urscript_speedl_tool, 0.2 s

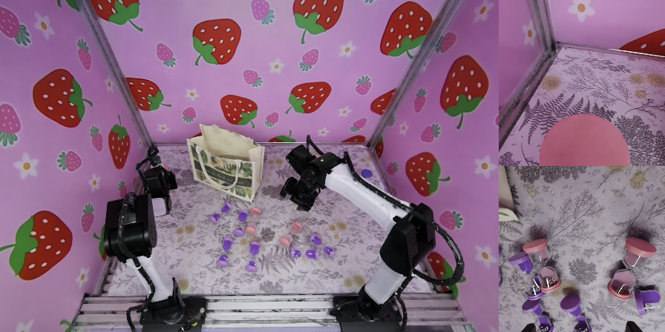R 143 706 420, -25 96 11, 85 27 -45, 61. L -356 770 595, -23 40 89, 97 1 25, 36. Camera 880, 0 77 64, 100 0 0

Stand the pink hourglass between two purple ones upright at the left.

speedl(in_tool([0.000, 0.072, 0.071, -0.26, -0.49, 0.49]), a=5) # right
rq_move(87) # right
speedl(in_tool([-0.052, -0.002, 0.018, -0.01, 0.20, -0.04]), a=5) # left
rq_move(255) # left
